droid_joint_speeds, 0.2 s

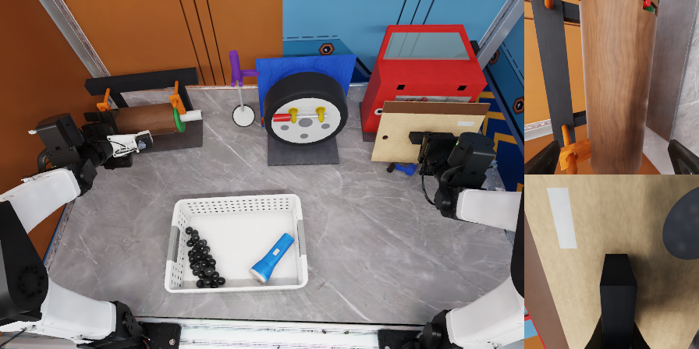R joints -10 100 40 39 -6 87, 460 -373 101, 92 -6 -38, -38 2 -93, 17. L joints 18 94 52 11 19 95, 460 393 143, 87 -6 -48, -49 -7 -87, 98. Camera -5 -11 720, 50 7 -86, 3 -100 -6

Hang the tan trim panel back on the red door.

[0.02, 0.23, 0.26, -0.02, -0.01, 0.02, 1.00, 0.00, 0.00, 0.00, 0.00, 0.00, 0.00, 0.00]
